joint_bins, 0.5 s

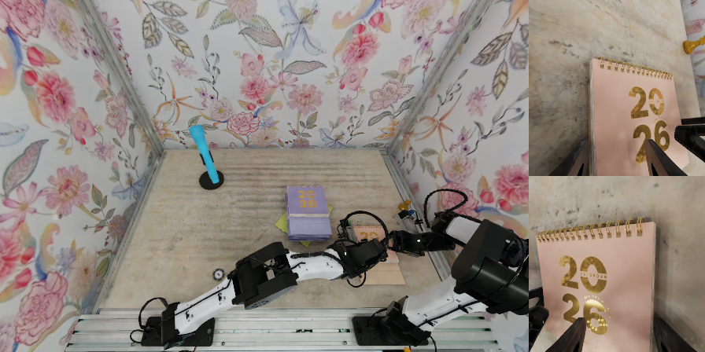R joints -38 97 50 -46 -30 -33, 250 -389 27, 26 43 -86, -3 -89 -45, 60. L joints -73 144 109 -12 -24 -71, 248 -276 28, 57 -49 -66, -5 -82 56, 49. Camera -61 60 798, 64 0 -77, 0 -100 0

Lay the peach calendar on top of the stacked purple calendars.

124 117 116 125 127 123 165 124 121 118 131 119 124 135
